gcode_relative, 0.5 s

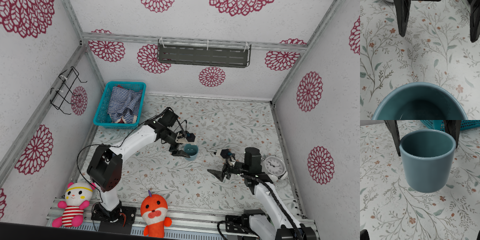R 233 -136 153, 32 87 -36, 94 -35 -1, 92. L 281 -24 170, -17 -78 -60, -97 22 -2, 72. Camera -112 -1 972, 57 4 -82, 8 -100 1

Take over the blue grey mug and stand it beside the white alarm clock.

T2 G91 G1 X-2.2 Y-15.7 Z-0.1 A0.2 B-0.2 C-2.9 S61.5
